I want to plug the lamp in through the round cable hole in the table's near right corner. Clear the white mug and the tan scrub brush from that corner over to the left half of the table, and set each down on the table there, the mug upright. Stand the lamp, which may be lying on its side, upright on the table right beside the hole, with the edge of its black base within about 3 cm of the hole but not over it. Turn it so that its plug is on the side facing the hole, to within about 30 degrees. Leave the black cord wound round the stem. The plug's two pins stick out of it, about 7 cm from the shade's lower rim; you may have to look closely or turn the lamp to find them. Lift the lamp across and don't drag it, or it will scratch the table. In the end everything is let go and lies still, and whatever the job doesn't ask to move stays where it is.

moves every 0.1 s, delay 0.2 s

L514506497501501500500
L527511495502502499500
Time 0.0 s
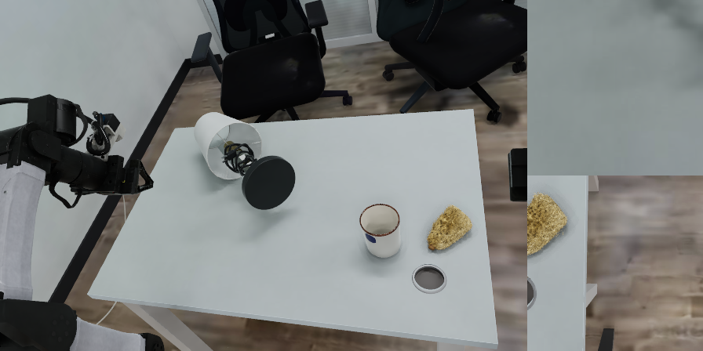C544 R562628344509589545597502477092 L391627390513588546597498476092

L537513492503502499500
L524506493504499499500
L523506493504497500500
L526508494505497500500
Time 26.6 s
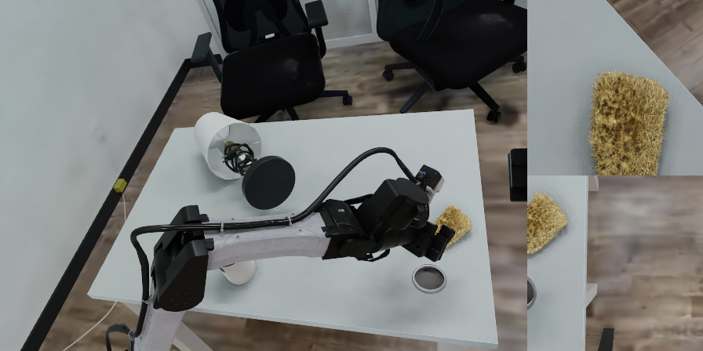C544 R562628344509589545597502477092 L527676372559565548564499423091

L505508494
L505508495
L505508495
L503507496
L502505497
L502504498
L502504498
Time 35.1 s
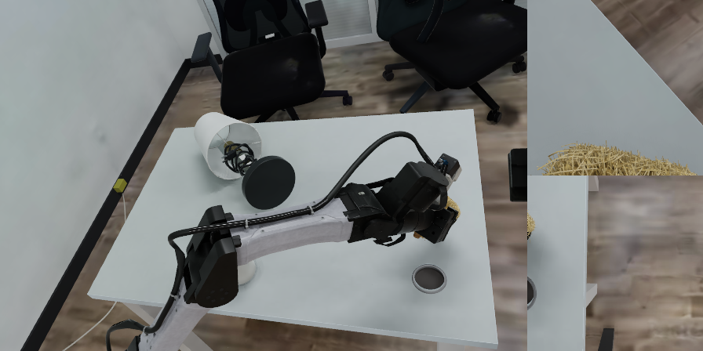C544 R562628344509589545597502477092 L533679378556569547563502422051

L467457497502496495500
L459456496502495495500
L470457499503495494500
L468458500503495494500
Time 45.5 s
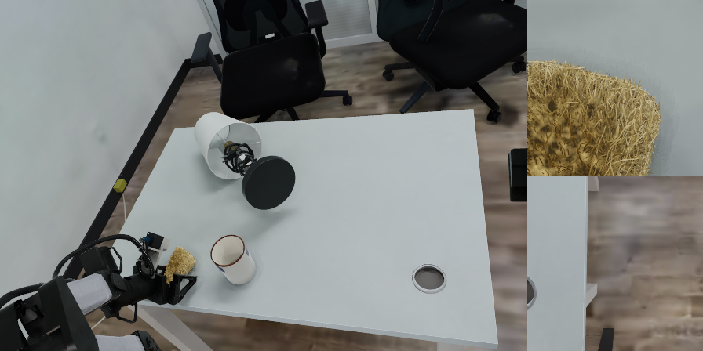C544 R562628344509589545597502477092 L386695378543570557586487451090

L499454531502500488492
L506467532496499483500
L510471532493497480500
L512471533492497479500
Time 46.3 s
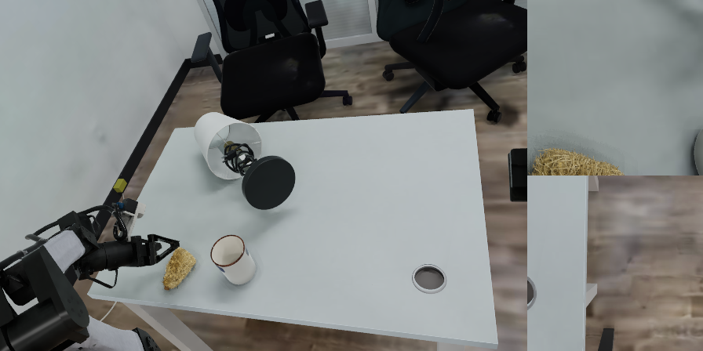C544 R562628344509589545597502477092 L387678389561563548579453462079

L514477533491496477500
L515479532490496477500
L515480532490496477500
L515482532490496477500
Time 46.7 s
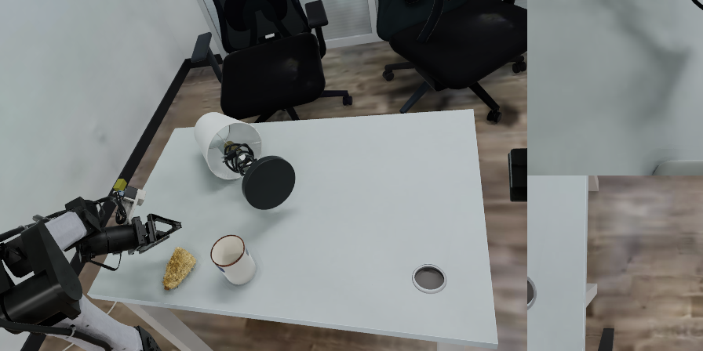C544 R562628344509589545597502477092 L390675397571556542569432474079

L515483533490496477500
L515485533490497476500
L515486533489497476500
L515488533489497476500
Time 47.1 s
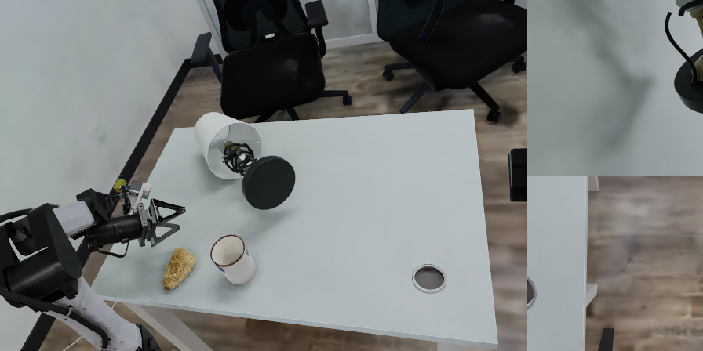C544 R562628344509589545597502477092 L394675404580546539553416489079

L515488532489497476500
L515488529488497476500
L514489525487498478500
L514490519487499480500
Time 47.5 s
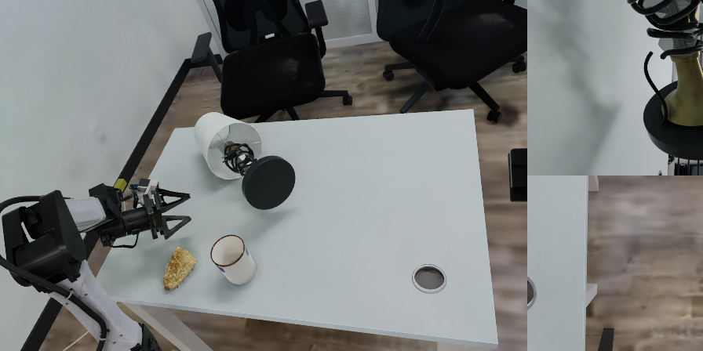C544 R562628344509589545597502477092 L398676413586533539535406500079

L512492511489501485500
L511494507489501486500
L511496507491501488500
L511497508491501488500
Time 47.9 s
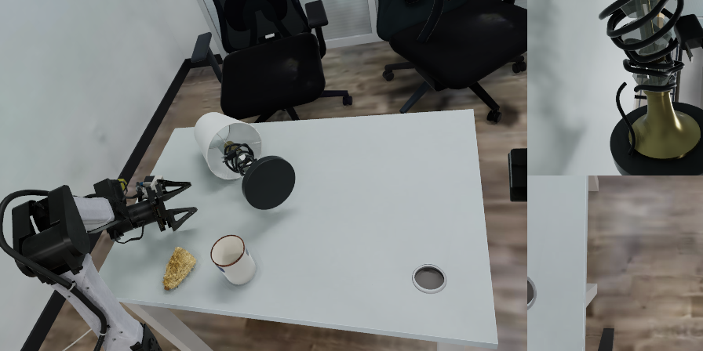C544 R562628344509589545597502477092 L400675419589523540521403509079

L512499506489502488500
L512501506488502488500
L512500505490502489500
L511500502491502491500
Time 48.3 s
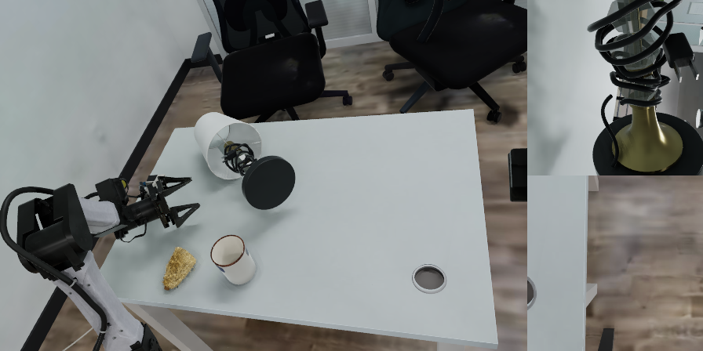C544 R562628344509589545597502477092 L401675422590517541513402512079

L510500499490502493500
L508499499493502496500
L508498500497503498500
L507497501499503498500
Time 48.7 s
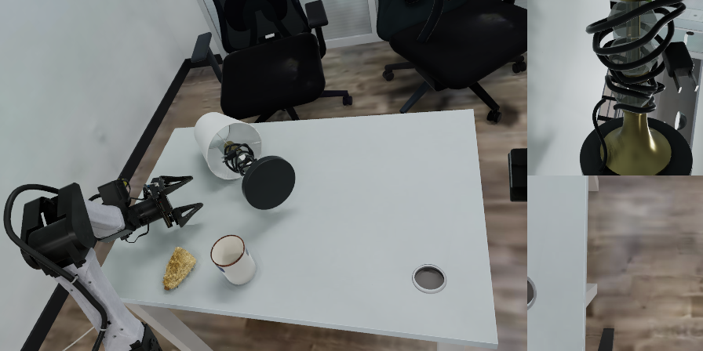C544 R562628344509589545597502477092 L402676423590514541506402520079

L507496502501503499500
L507496502501503499500
L507496502501503499500
L507496502501503499500
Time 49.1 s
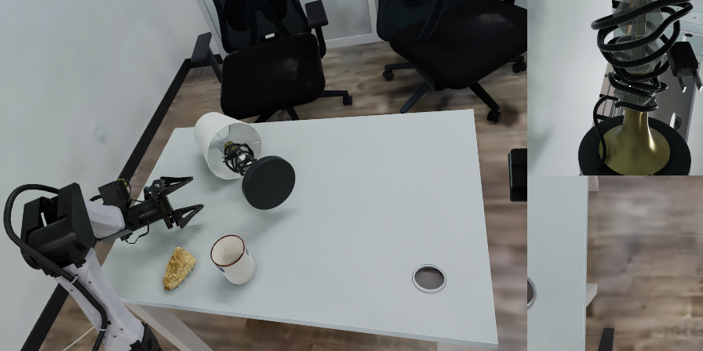C544 R562628344509589545597502477092 L402676423590514540505403522079

L507496502501503499500
L507496502501503499500
L507496502501503499500
L505496503
L502496504
L500496504
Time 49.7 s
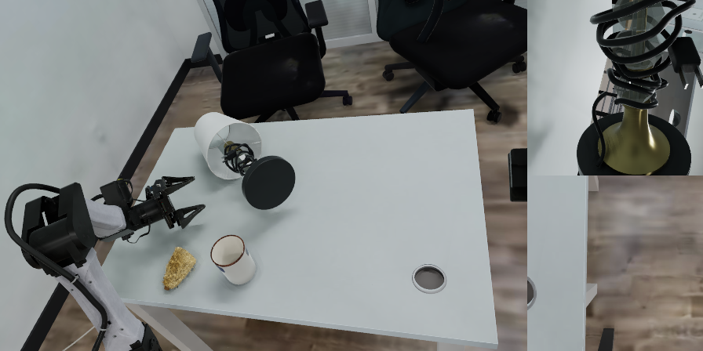C544 R562628344509589545597502477092 L403676422591513539504403523079

L500495504
L500495505
L500495505
L499495504
L499495504
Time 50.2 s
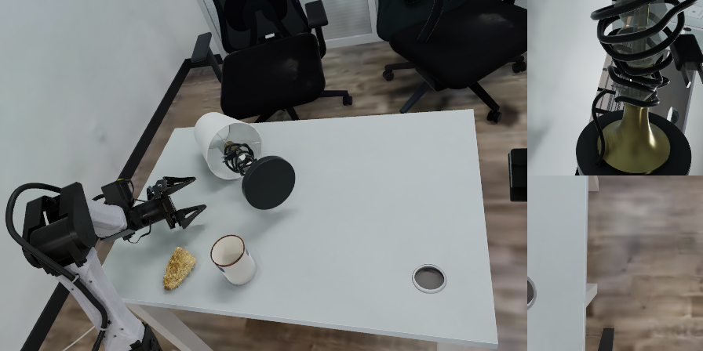C544 R562628344509589545597502477092 L404676422592513538504403523079

L499496504503500501500
L499495505503500501500
L499496504
L499496504
L500496504
L514496503503499500513
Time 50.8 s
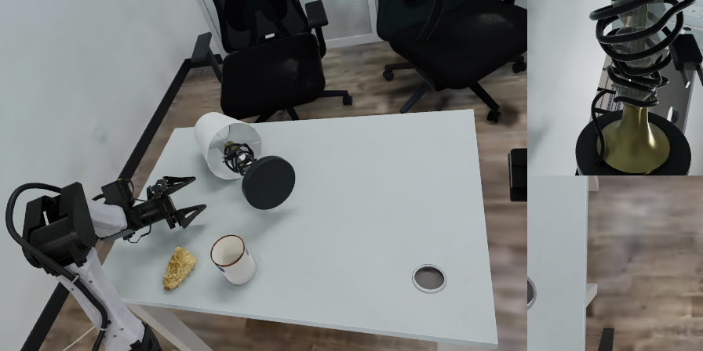C544 R562628344509589545597502477092 L404676422592513538504403523079

L529496502503498500513
L541503497494497497506
L542507498488494495500
L539506503489492495500
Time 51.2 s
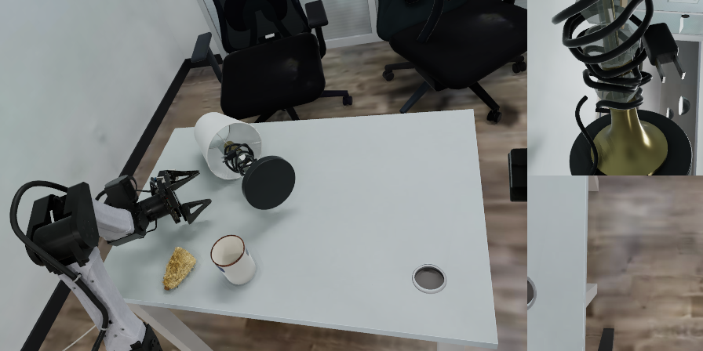C544 R562628344509589545597502477092 L410673422592509537506401509091

L537509505488490496500
L536510510489490497500
L533507516493489498500
L519506516496489499500
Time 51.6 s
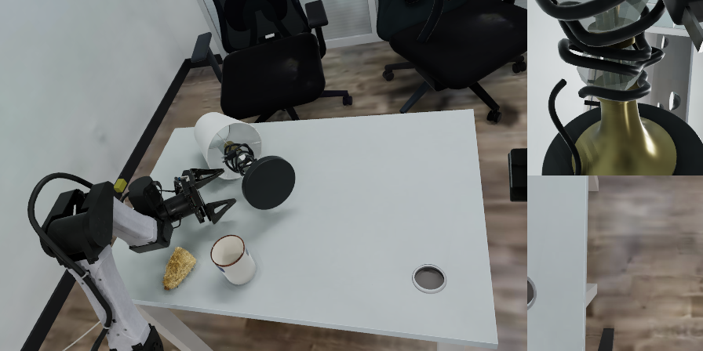C544 R562628344509589545597502477092 L426673419593507535503401513091

L515505519497489499500
L514502521499489500500
L517501521500491500500
L510496520502492500500
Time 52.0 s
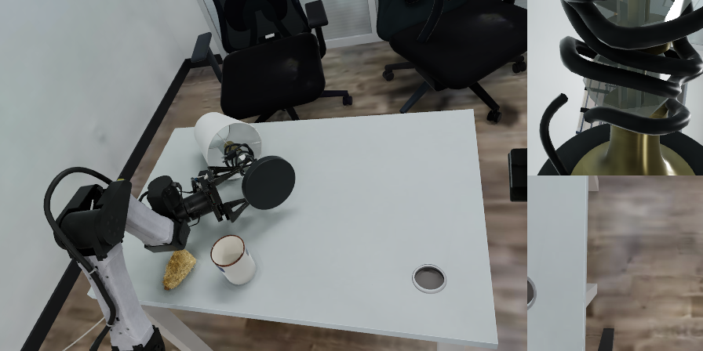C544 R562628344509589545597502477092 L435676421592508539501402519091

L506494520503492500500
L506494519503492500500
L508495518503493500500
L507495517503494500500
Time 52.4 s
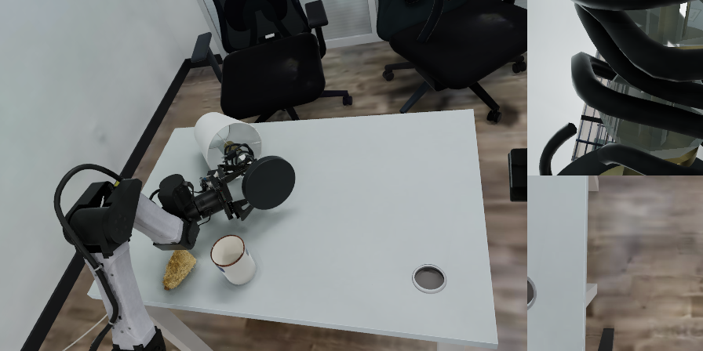C544 R562628344509589545597502477092 L440677423591509541501402520091

L505494517503494500500
L505494516503494500500
L506494515503494500500
L505495515502494500500
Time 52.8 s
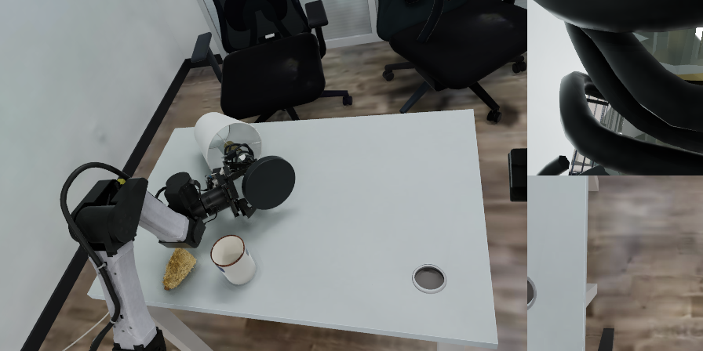C544 R562628344509589545597502477092 L444678424590509543501402520091

L502494514503495500500
L499494513503495500500
L498494512502495500500
L498494511502495500500
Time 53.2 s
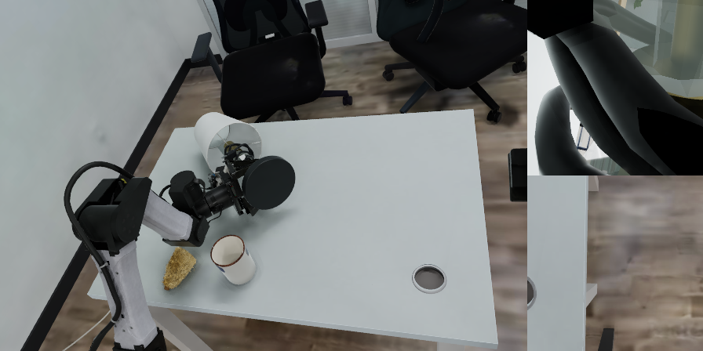C544 R562628344509589545597502477092 L446678425590509544501402520091

L498494511502495500500
L498494511502496500500
L498494510503496500500
L499494510503496500500
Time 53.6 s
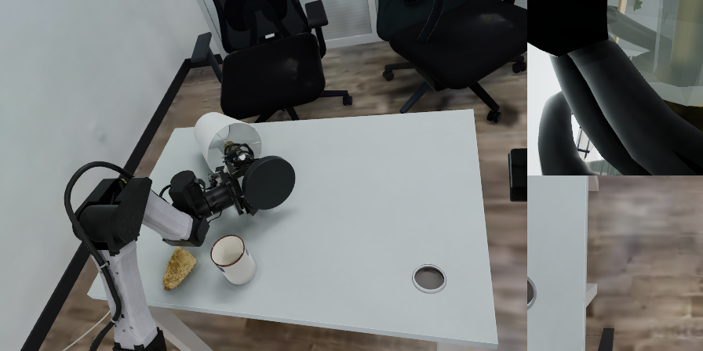C544 R562628344509589545597502477092 L446678426589509544501402520091

L499494510502496500500
L498494510502496500500
L498494510503496500500
L499494510503496500500
L498494510502496500500
L498494510502496500500
L499494510503496500500
L499494510503496500500
L498494510502496500500
L498494510502496500500
L499494510503496500500
L499494510503496500500
L498494510502496500500
L498494510502496500500
L498494510503496500500
L498494510503496500500
L498494510502496500500
L498489514502496500500
L497483517503496500500
L497483516503496500460
L497483513504496499460
L496484511504496499460
L496485511504496499460
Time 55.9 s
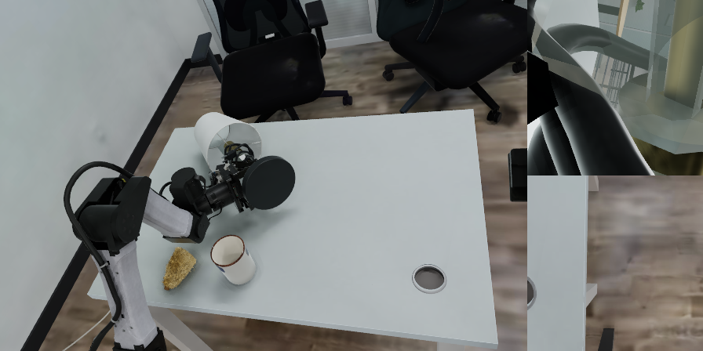C544 R562628344509589545597502477092 L446677427589510544501402521061

L496489510503496500460
L495492509502495500469
L495493509502495500469
L495493509502495500469
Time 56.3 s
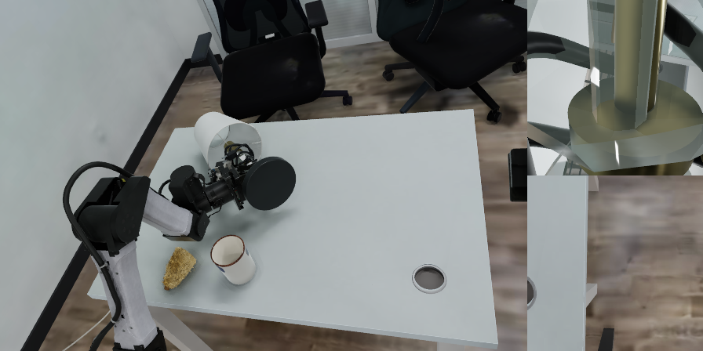C544 R562628344509589545597502477092 L446675428590509544500402519032

L495493509502495500490
L495493509502495500490
L495493509502495500490
L496493509502496501490
L496493508502496501490
L497494507503496501490
L497494507503496501490
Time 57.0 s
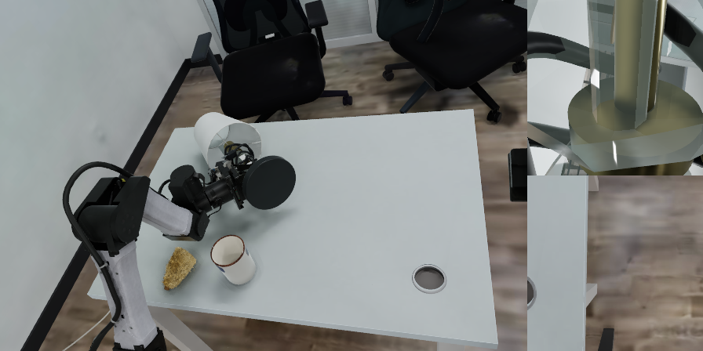C544 R562628344509589545597502477092 L446675428589508544499402520032

L497494507503496501490
L497494507503496501490
L497494506503497501490
L497494506503497501490
L497494506503497501490
L497494506503497501490
L497494506503497501490
L497494506503497501490
L497494506503497501490
L497495505503497501490
L497495505503497501490
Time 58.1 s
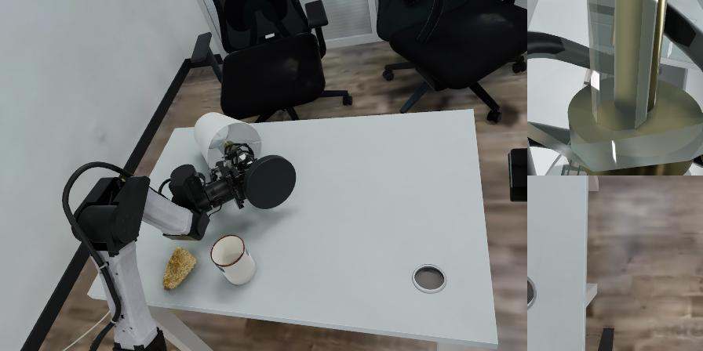C544 R562628344509589545597502477092 L446675428589509544500402520032

L497495505503498501490
L497495504503498500490
L497495504503498500490
L497495504503498500490
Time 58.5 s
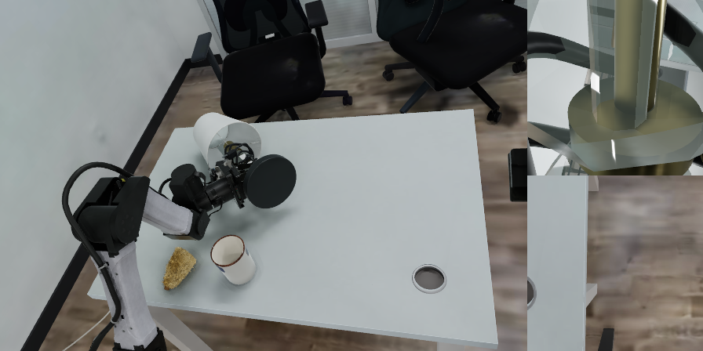C544 R562628344509589545597502477092 L447675428589509545500402521032

L497495504503498500490
L497495504503498500490
L497495504503498500490
L497495503503499500490
L498495502503499500490
L498496501
L499496500503501500490
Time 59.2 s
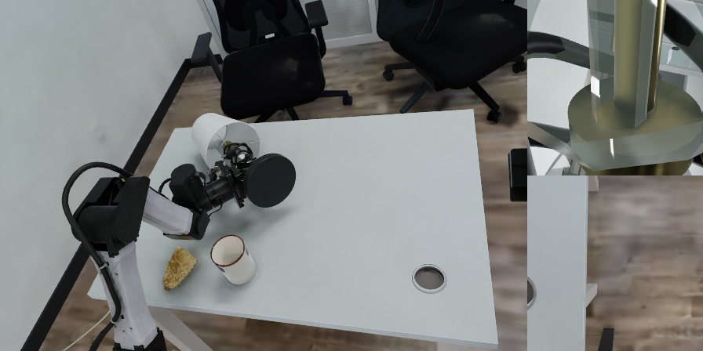C544 R562628344509589545597502477092 L446675429588509547499402521032

L499496500503501501490
L499496500503501501490
L499485500509501503490
L499475500515501506490
L499465500521501508490
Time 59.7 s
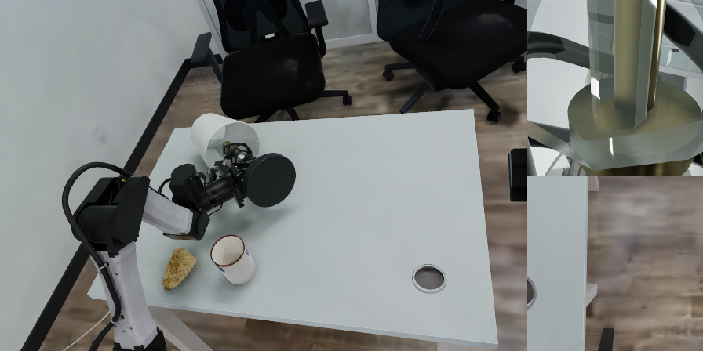C544 R562628344509589545597502477092 L446675429588509547499402521032

L500455500528501509490
L501446499534502511490
L502437498539503512490
L503438497537505509490
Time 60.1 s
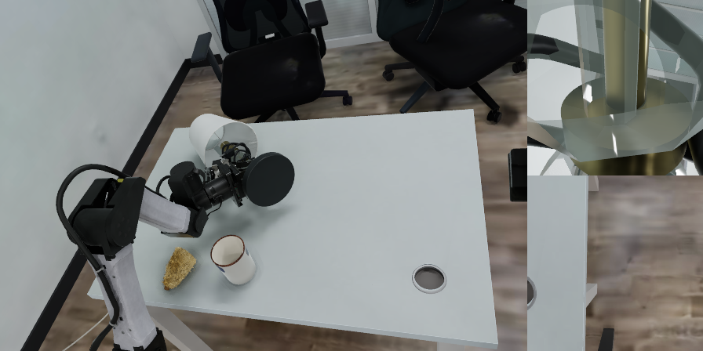C544 R562628344509589545597502477092 L445675430586513550504402520032

L505442496534506507490
L505443495533507506490
L506443495532507505490
L506443494531507505490
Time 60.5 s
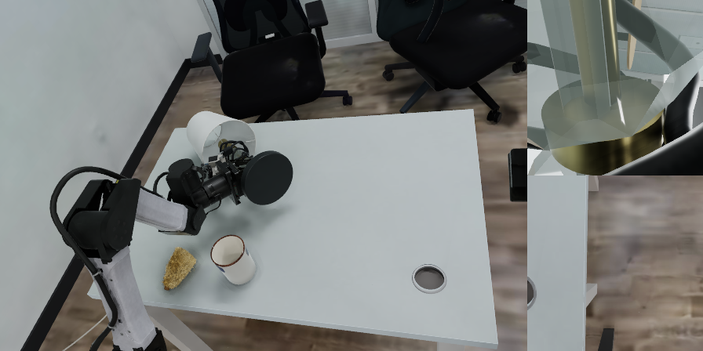C544 R562628344509589545597502477092 L444674431584515552508402515032

L506443494531507505490
L506443494531507505490
L506443494531507505490
L506442494531507505490
L506442494531507505490
L506442494531507505490
L506443494531508505490
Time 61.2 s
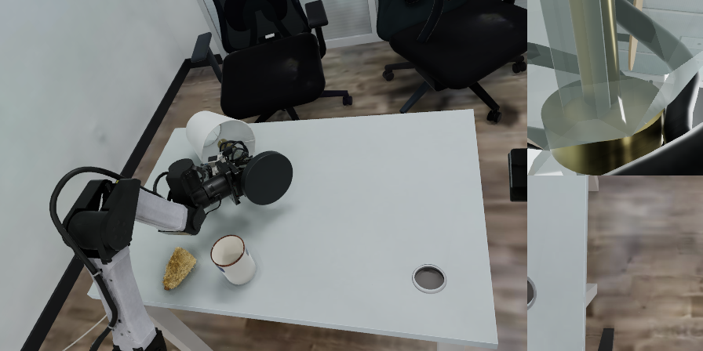C544 R562628344509589545597502477092 L444674431584516552509402515032

L507443494531508505490
L507443494531508504490
L507442494531508504490
L507442494531508504490
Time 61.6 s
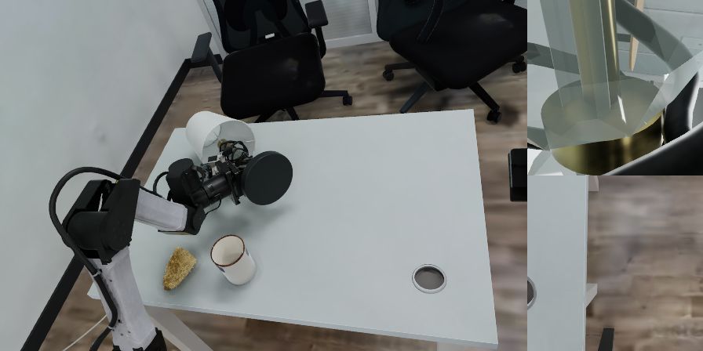C544 R562628344509589545597502477092 L444674431584516552509402515032

L507442494531508504490
L507442494531508504490
L507442494531508504490
L507442494531508504490
L506445495530507504490
L505454495527506505490
L504469497521505505490
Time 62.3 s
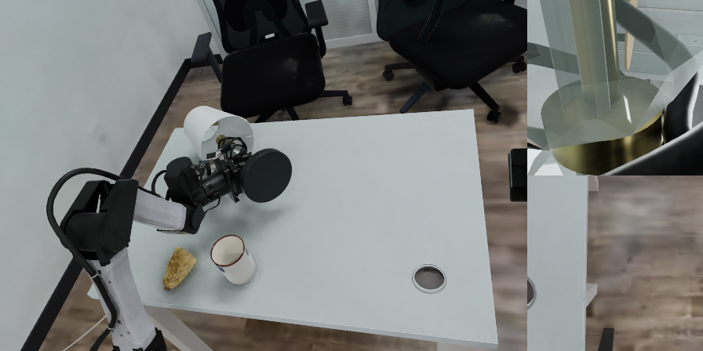C544 R562628344509589545597502477092 L444669431584512552508401509032

L503483499515503505490
L503489500511503504490
L503489500510503504490
L503489500510503504490
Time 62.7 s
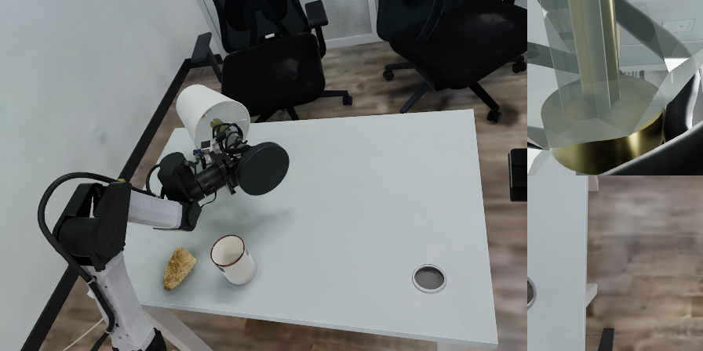C544 R562628344509589545597502477092 L445662430586506551509400497032

L505473496514502509490
L506456492519501513490
L514453490526500516490
L521453491535498518490
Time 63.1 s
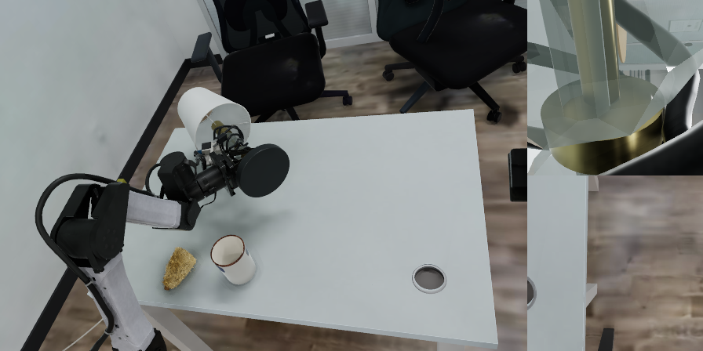C544 R562628344509589545597502477092 L445663429586511550512401502032

L530463488539496520490
L533477485535494520490
L533492483531492521490
L529504484527490521490
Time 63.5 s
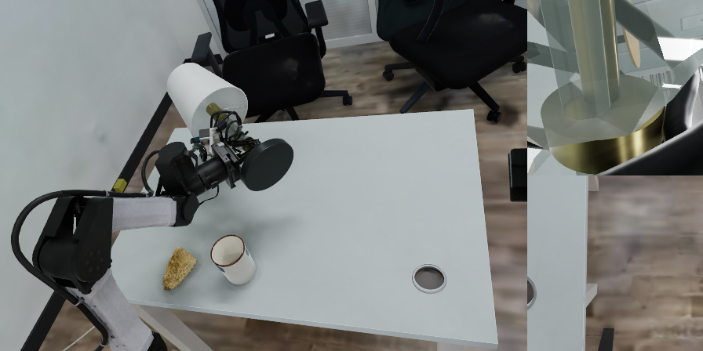C544 R562628344509589545597502477092 L451653425583510554524405482032

L525508486524487521490
L523507487524486521490
L523502487524486521490
L523499488525486522490
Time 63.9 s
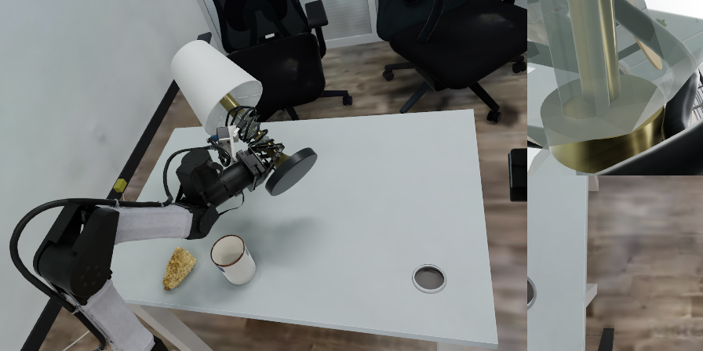C544 R562628344509589545597502477092 L464654417578511561541417462032

L523499487525486522490
L522501487523485523490
L522506488521485524490
L523511490519484524490
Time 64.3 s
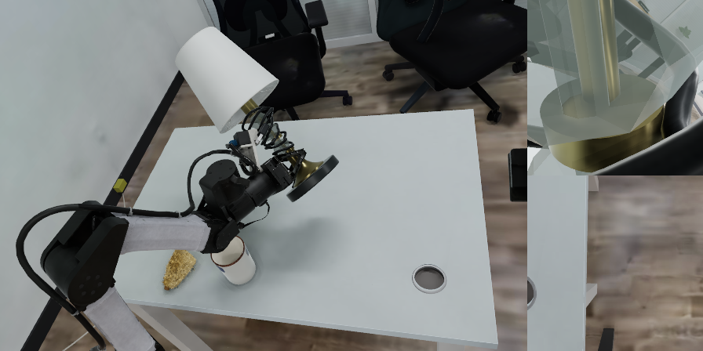C544 R562628344509589545597502477092 L475651410572507569556436448032

L525511491517485524490
L527514493516484524490
L530516492514485525490
L532519490513485525490
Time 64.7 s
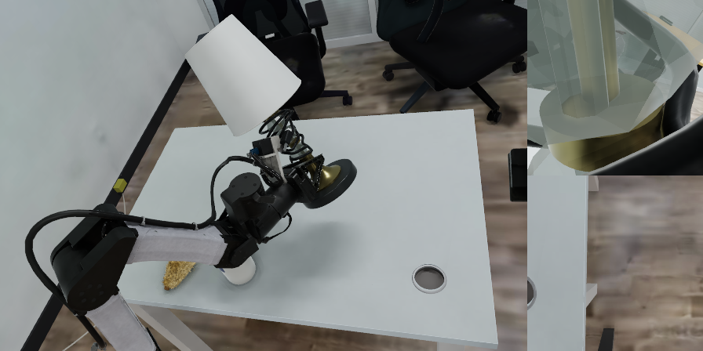C544 R562628344509589545597502477092 L482650403564504577570456444032

L534516488511485523490
L536514486509484522490
L528513489506486517490
L528514488503486514490
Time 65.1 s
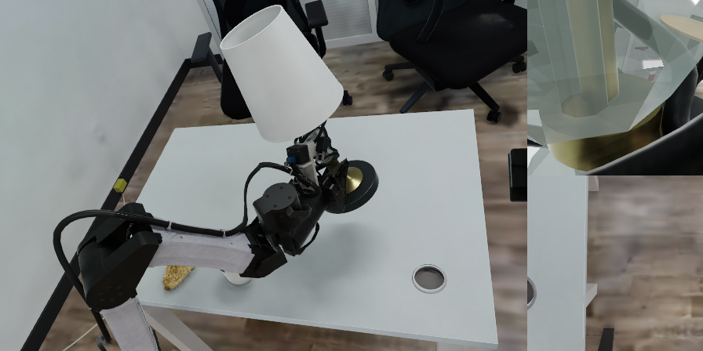C544 R562628344509589545597502477092 L493650398555502584582481447032

L530516487500485510490
L534516486499484508490
L524518488498488505490
L524525486498489503490
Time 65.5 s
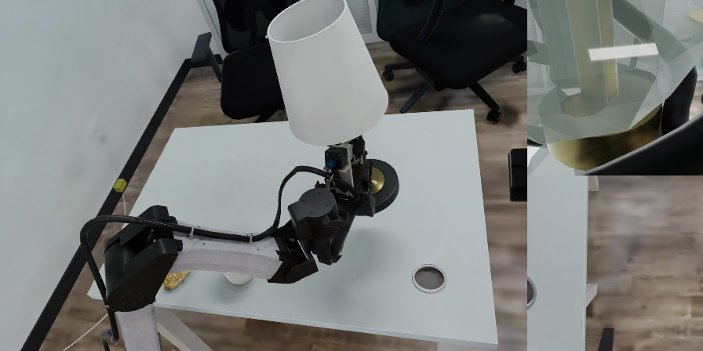C544 R562628344509589545597502477092 L503647392545501590590498455032

L524530487497489500490
L526533488496489499490
L519532490495492499490
L512535492495495499490
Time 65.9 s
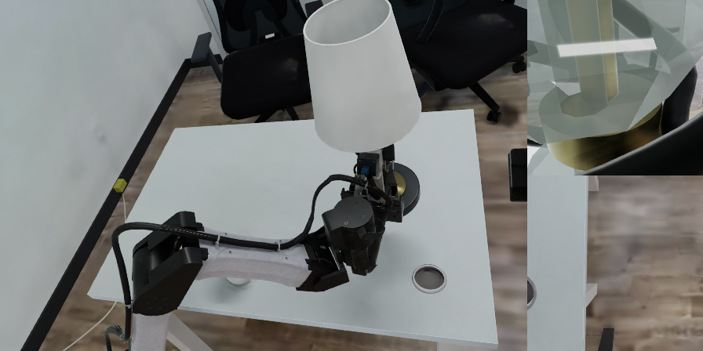C544 R562628344509589545597502477092 L511648387536500593593503464032

L506535496496496498490
L504535499496497497490
L505534498496497497490
L505534498496498498490
